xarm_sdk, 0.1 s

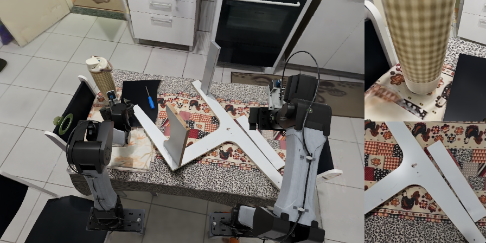R 282 -271 309, 48 1 -88, 2 -100 0, 92. L 476 311 85, 86 43 -28, 45 -89 -1, 91. Camera -86 -3 891, 52 0 -86, 4 -100 2
right.set_servo_cartesian([282.3, -271.4, 308.8, -179.8, -28.8, 0.8])
right.set_gripper_position(850)
left.set_servo_cartesian([476.5, 311.0, 84.5, -178.8, -73.5, 25.6])
left.set_gripper_position(836)

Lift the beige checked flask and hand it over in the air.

right.set_servo_cartesian([282.3, -271.4, 308.8, -179.8, -28.9, 0.8])
left.set_servo_cartesian([480.7, 317.4, 96.8, -180.0, -75.1, 28.7])
left.set_gripper_position(847)
